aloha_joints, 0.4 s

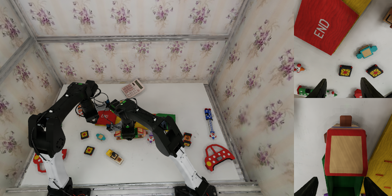R joints 47 134 118 -75 -1 -47, 304 28 59, -1 -1 -100, 100 7 -1, 75. L joints -11 113 100 -77 0 50, 366 234 117, 0 0 -100, -88 -47 0, 55. Camera -126 -59 878, 65 -2 -76, -2 -100 1
[-0.199, 1.980, 1.740, -1.345, -0.008, 0.871, 0.58, 0.820, 2.333, 2.055, -1.317, -0.016, -0.826, 0.80]

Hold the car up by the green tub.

[-0.199, 1.980, 1.740, -1.345, -0.008, 0.871, 0.58, 0.812, 2.336, 2.006, -1.248, -0.017, -0.826, 0.81]
